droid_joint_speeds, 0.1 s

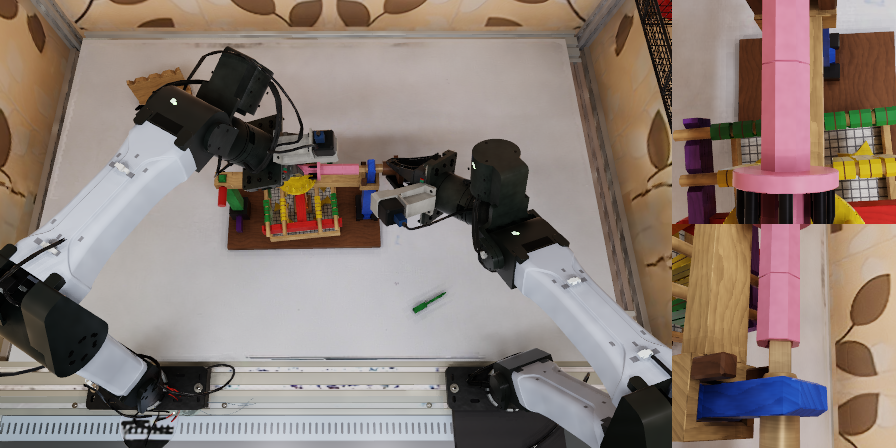R joints 19 72 40 3 -29 -78, 326 -109 197, 57 71 -42, 58 1 81, 22. L joints -30 101 93 -59 21 57, 327 46 203, 14 -50 -85, -99 -1 -15, 16. Camera 7 -18 856, 33 0 -94, 0 -100 0

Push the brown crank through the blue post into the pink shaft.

[0.07, 0.04, 0.07, -0.08, -0.03, 0.04, 1.00, 0.00, 0.00, 0.00, 0.00, 0.00, 0.00, 1.00]
